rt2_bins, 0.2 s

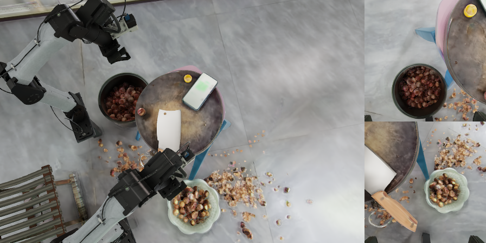R 265 -168 564, 40 9 -91, 25 -97 1, 81. L 279 292 581, 47 -1 -88, 2 -100 2, 92. Camera 250 -275 1468, 12 26 -96, 91 -41 0

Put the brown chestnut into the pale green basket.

0 124 164 118 127 131 141 30 128 128 128 128 128 128 0
